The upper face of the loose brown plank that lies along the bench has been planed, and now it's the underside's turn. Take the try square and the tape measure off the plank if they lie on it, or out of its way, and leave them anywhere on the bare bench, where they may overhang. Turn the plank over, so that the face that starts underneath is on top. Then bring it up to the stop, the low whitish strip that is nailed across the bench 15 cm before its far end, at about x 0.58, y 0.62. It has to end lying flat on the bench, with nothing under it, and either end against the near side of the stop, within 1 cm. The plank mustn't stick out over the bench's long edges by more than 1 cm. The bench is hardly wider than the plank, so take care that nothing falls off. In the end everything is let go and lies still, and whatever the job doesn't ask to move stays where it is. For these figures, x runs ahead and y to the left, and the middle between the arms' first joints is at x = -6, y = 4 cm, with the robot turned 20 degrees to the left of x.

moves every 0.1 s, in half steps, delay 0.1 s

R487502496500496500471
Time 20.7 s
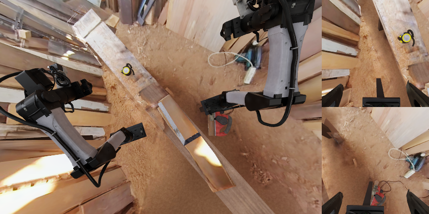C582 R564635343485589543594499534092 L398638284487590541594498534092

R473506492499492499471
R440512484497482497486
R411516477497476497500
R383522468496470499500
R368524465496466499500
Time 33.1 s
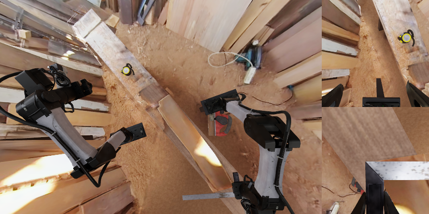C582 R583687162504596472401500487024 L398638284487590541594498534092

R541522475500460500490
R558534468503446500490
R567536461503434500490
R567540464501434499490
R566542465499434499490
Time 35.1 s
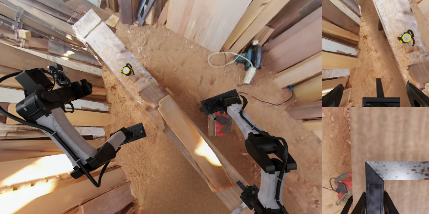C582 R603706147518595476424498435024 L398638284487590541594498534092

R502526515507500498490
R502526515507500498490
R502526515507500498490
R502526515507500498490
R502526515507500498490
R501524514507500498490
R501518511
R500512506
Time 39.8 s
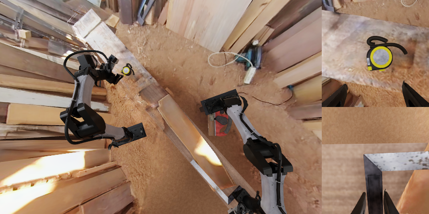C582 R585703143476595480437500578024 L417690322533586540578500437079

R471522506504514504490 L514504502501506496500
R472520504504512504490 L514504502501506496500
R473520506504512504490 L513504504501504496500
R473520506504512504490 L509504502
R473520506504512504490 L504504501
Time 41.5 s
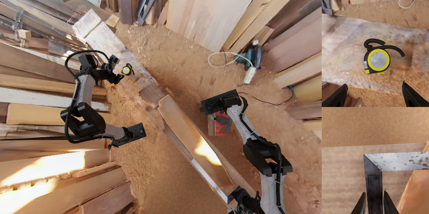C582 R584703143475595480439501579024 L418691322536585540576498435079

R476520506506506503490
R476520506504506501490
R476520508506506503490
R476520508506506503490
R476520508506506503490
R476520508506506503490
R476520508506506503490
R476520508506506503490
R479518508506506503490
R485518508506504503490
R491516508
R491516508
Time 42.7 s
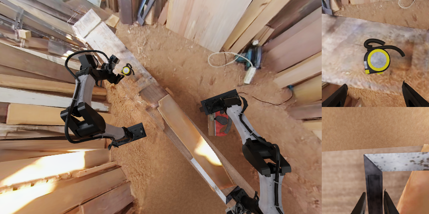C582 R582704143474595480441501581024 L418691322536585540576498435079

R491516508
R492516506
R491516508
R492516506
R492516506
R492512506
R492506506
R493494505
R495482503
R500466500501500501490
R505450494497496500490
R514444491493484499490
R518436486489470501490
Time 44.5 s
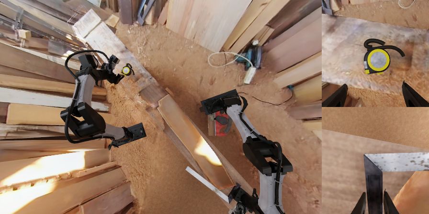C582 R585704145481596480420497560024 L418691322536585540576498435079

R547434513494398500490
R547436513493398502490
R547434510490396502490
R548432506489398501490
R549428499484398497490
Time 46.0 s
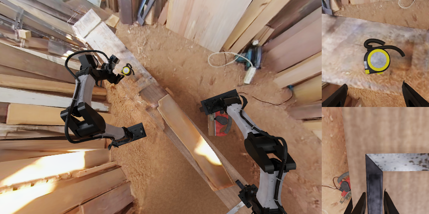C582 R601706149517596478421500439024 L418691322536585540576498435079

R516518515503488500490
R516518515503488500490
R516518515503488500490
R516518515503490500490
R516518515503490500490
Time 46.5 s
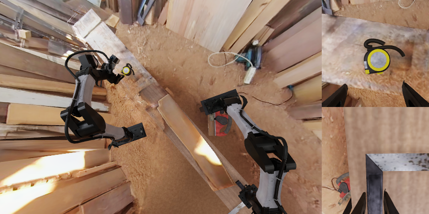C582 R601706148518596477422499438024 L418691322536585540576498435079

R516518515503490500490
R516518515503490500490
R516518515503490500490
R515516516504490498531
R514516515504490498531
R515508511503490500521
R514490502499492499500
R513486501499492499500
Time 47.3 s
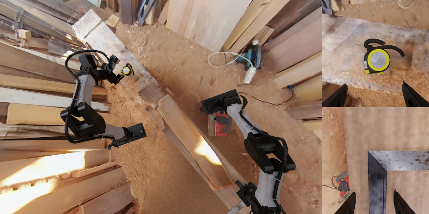C582 R601708149518596479423500437053 L418691322536585540576498435079

R510480501499494499500
R506464503499498499500
R501450501497504497500
R497430503494512497500
R492412503491518498500
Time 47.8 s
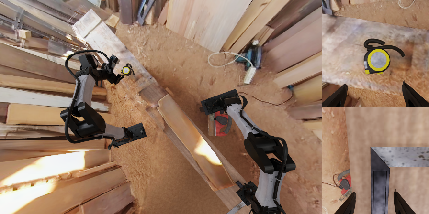C582 R601708151517597482422502437053 L418691322536585540576498435079

R492406500490518499500
R494402492486514498500
R499414486483508498500
R503422481483504498500
R506426481483502498500
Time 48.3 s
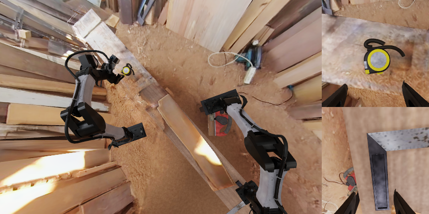C582 R599705154515598485417504444053 L418691322536585540576498435079

R507426480480500498500
R506426478480500498500
R507428480480500498500
R507428480480500498500
R507428480480500498500
R507428480480498498500
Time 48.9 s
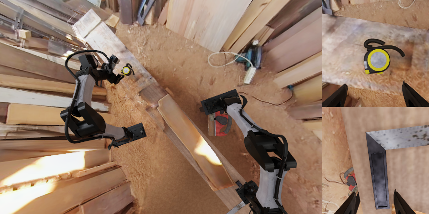C582 R599705155515598485416505446053 L418691322536585540576498435079

R507428480480498498500
R507428480480498498500
R507428480480498498500
R507430480480498498500
R507430480480498498500
R508436483483498498500
R508448485486498498500
R508452485487498499500
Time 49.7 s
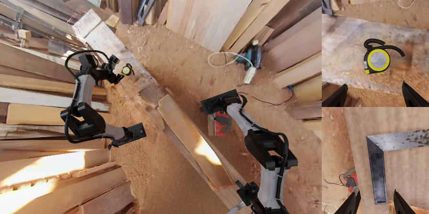C582 R599702154515597483416503446053 L418691322536585540576498435079

R506452484487498499500
R506452484487498499500
R506452484487498499500
R508454485487498499500
R508454485487498499500
R507458490489498498500
R507462490490498499500
R508464491490498499500
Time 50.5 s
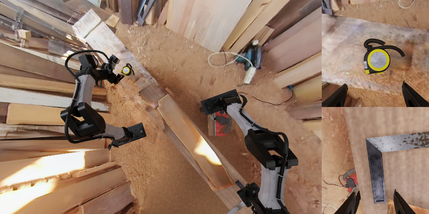C582 R599700153515597481416502446053 L418691322536585540576498435079

R507464490490498499500
R508464491490498499500
R502464489490508499500
R496466486490518499500
R486466480490544499500
R477468477489566501500
R468472476489586501460
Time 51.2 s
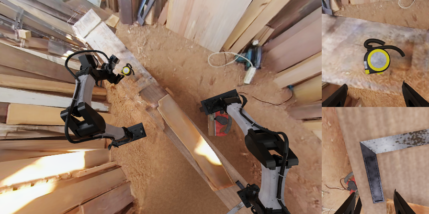C582 R597699151513597478410502456053 L418691322536585540576498435079

R461478478492596500460
R458484484493602499475
R458486481493604499494
R459490480492604500500
R460500475493604502500
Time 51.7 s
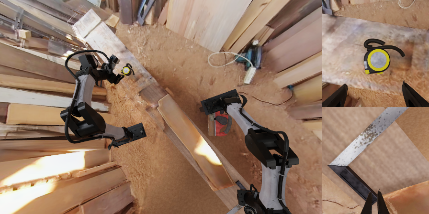C582 R590696148496596471401500512006 L418691322536585540576498435079

R464526484497600503500
R465544491500598503500
R468546493499590504500
R473540492496582504500
R480538493495560503500
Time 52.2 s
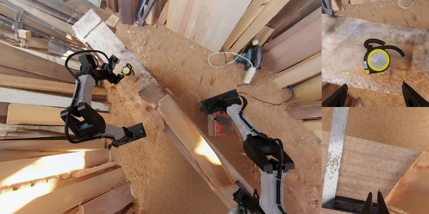C582 R583699146480596479425498566006 L418691322536585540576498435079

R486542495496542504500
R491538498497524503500
R494534497499514504500
R494528500500508506500
R495528506503504505500
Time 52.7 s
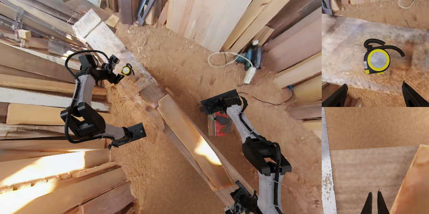C582 R581703144476595481441501581006 L418691322536585540576498435079

R496528507506502505500
R496528510506502505500
R496528510506500505500
R496528510507500507500
R496528510509500505500
R496528510506500505500
R496528510506500505500
R496526510506500505500
R496526510506500505500
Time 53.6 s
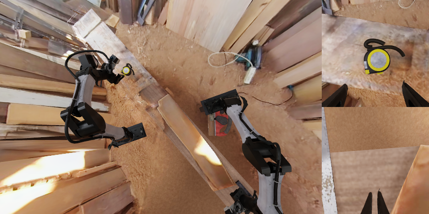C582 R581703144475595480442502581006 L418691322536585540576498435079

R496524510506500505500
R496524510506500505500
R496526510506500505500
R495524509506500505500
R496526510506500505500
R496524510506500505500
R496524510506500505500
R496524510506500505500
R496524510506500505500
R495524509506500505500
R496522507506500505500
R499518504
R500516506
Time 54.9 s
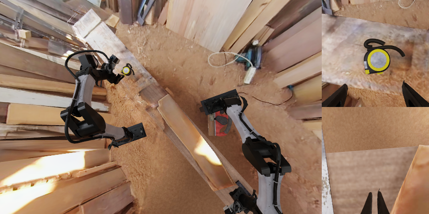C582 R580704145474595481442500581006 L418691322536585540576498435079

R502514504
R502512504
R502512504
R499512507 L504506501
R496512510 L509514505
R491512519 L518532510499502499500
R486504522 L525548514
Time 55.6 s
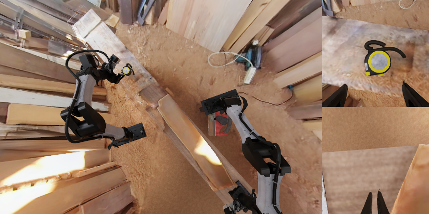C582 R580707146473595483442498581006 L419692323535584541576500435079

R477490525 L528556514496502499500
R472484531 L526556513
R468482533 L521550513
R468482536 L516548512494496500500
R464482543 L510538507494496500500
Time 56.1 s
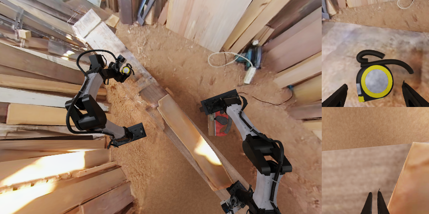C582 R578708149474594480443501582006 L425701328538583541574500432079

R459486549506498503500 L506530503494496500500
R456488552506498503500 L500518500496496502500
R455492554506498503500 L499512499
R454494558509498502500 L497508497
R451498561510498504500 L497508497
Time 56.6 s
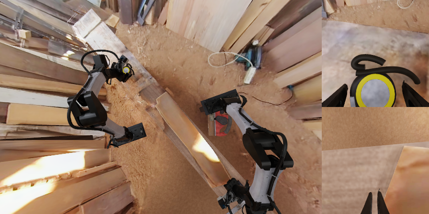C582 R573705155475594478442504582006 L426705329538584540574498433079

R451500564510498504500 L496508499497498503494
R450500565510498504500 L496508499497498503494
R450502568510498504500 L496508499497498503488
R449504569512498505500 L496506499497498503488
R450504571512498505500 L497500495497498503488
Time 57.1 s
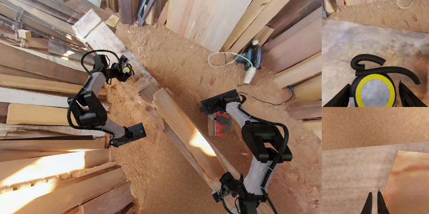C582 R567704162475594478443504582006 L426705329538584539574498433066

R450506571512498505500 L500492492499498501488
R450506571512498505500 L503472481499498501488
R452508572512498505500 L506454473499498501488
R453506571512498505500 L508430461501498501494
R454508569512498505500 L509408463506498503494
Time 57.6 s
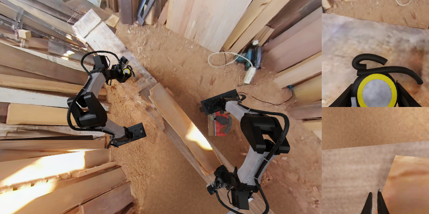C582 R560704171475594477442505582006 L427704325537586536575495434059

R462508560512498505500 L514400464511500502494
R467508551512498505500 L516408464511500502504
R475508542510498504500 L518430462510500501500
R481508536510500504500 L516448464507500501500
R483508534510500504500 L511460472
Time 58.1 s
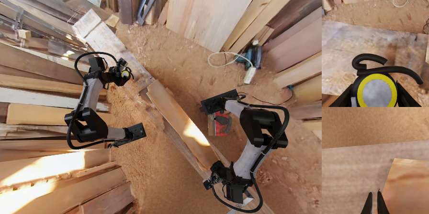C582 R556703176476594477442504581006 L429692317537585537574497433059

R482508532512500505500 L509466481
R483508534512500505500 L504470490506498500500
R483508534512500505500 L504474493
R482508532512500505500 L501476496
R482508532512500505500 L501474496507498501500
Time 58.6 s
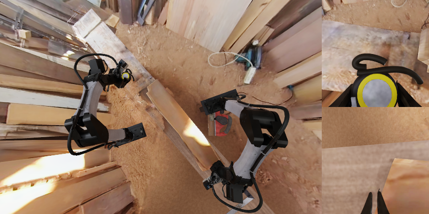C582 R556703176476594477442505581006 L431690314537585537575496433059

R482508532510500504500 L503474497507498501500
R482508532510500504500 L501474499507500501500
R483508534512502505500 L501474501507500501500
R483508534512502505500 L500474500507500501500
R482508532510502507500 L500474500507500501500
R482508532510502507500 L501474501507500501500
R483508534512502505500 L501472501507500501500
R482508532512502505500 L500472500507500501500
R482508532510502507500 L500472500507500501500
R482508532510502507500 L501472501507500501500
R482508532512502505500 L501472501507500501500
R482508532512502505500 L501472501507500501500
R483508531510502507500 L501472501507500501500
R483508531510502507500 L501472501507500501500
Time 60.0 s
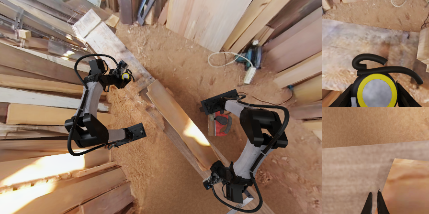C582 R556703176476594477441505581006 L431690313537586536575496434059

R483508534512502505500 L500474503507500501500
R482508532512502505500 L499482504
R483508531510502507500 L499490504
R482508532509502505500 L499494504
R482508532512502505500 L499494504
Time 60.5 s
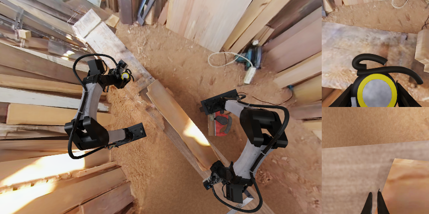C582 R556703176476594477441505581006 L431688313536585538575498434059

R483508534512502505500 L499494504
R482508532512502505500 L499494504
R482510532512502505500 L503494500
R481512534513502506500 L507492495
R477518538516504509500 L519492485
R475522542518504510500 L527496473
R467524551518506510500 L537504458499502499500
R459524560519506512500 L541506454
R452524572519506512500 L543506455500502500500
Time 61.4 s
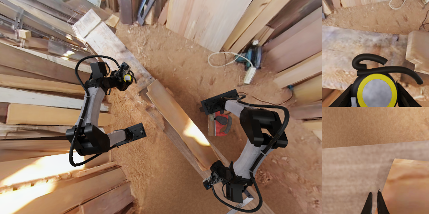C582 R556704176475594477442504581006 L436686308537585538573498432059

R445520580520504510500 L543504455
R444518581519502509500 L541504457500500500500
R446514578516500509500 L541506454
R450510576515500508500 L540508455497498500500
R452508575513498506500 L540508455497498500500
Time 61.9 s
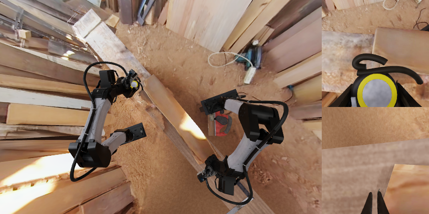C582 R548706185473594481444501583006 L447685298539584538571499429059

R453506571513498506500 L539508457
R453506571512498505500 L540510455497498503500
R454506569510498507500 L537510455
R457504569510496507500 L536512457496496502500
R457506572512496505500 L534512456496496502500
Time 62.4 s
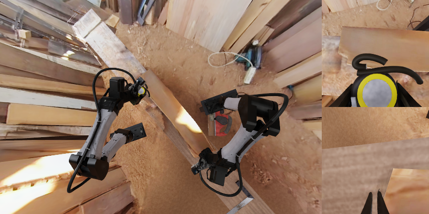C582 R541705193473594482445500583006 L457684288540584537568500427059

R459504570512496505500 L536512457496496502500
R458504567512498505500 L530512460496494502500
R461504564512496505500 L525514466496492504500
R469504556510496504500 L514516475496492504500
R477504547510496504500 L505516483496492504500
